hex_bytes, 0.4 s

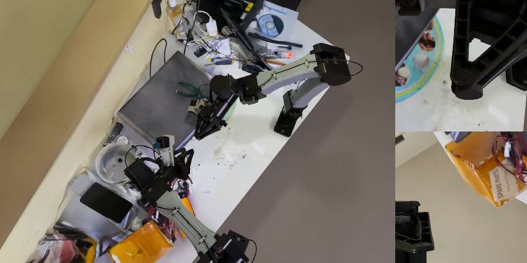R -1 992 293, -60 32 -74, 55 83 -9, 17. L -38 970 232, 54 40 74, 79 -55 -28, 31. Camera 1198, -1 96 30, 100 1 0

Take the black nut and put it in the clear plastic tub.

800800800800800800DAA81482497E8037F980EA87
